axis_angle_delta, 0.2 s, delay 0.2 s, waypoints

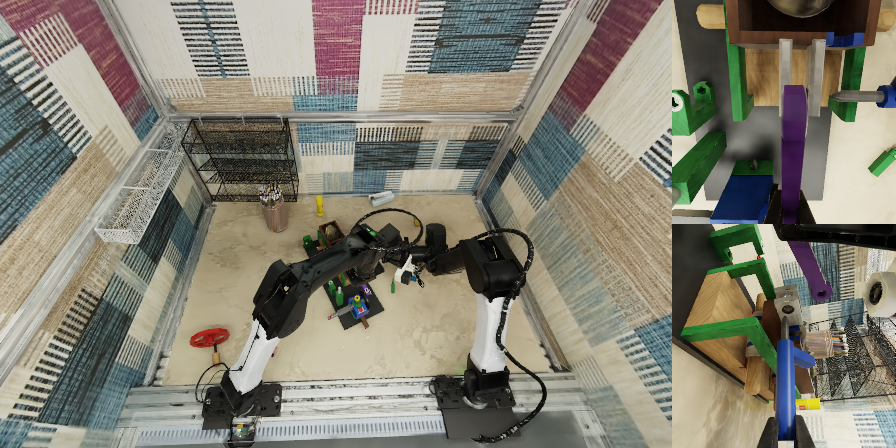R 397 -103 84, 10 99 -11, 20 9 98, 11. L 297 -23 105, 14 4 -99, 41 -91 3, 7. Camera -111 61 889, 62 -2 -78, -3 -100 0

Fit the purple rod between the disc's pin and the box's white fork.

right position: 0.0 0.0 -0.1; rotation: 0.87 -0.44 -0.24 0.3; gripper: 0.0
left position: -0.1 -0.4 -1.2; rotation: -0.05 0.96 -0.28 2.9; gripper: 0.0
